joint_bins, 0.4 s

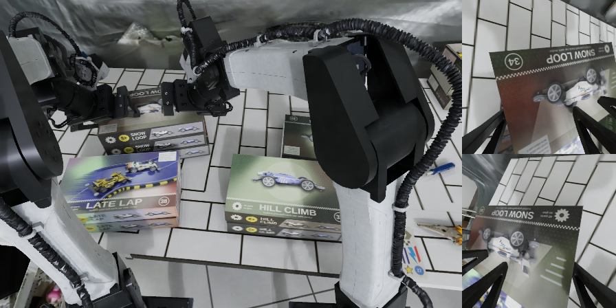R joints 35 114 88 -25 -11 20, 409 137 118, 39 52 -76, 41 -84 -36, 94. L joints 26 99 74 -45 28 16, 378 285 117, 48 -30 -83, -1 -94 34, 94. Camera -90 7 558, 64 3 -77, 4 -100 -1

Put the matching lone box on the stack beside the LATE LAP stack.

117 125 127 113 143 122 255 141 125 131 128 110 132 255
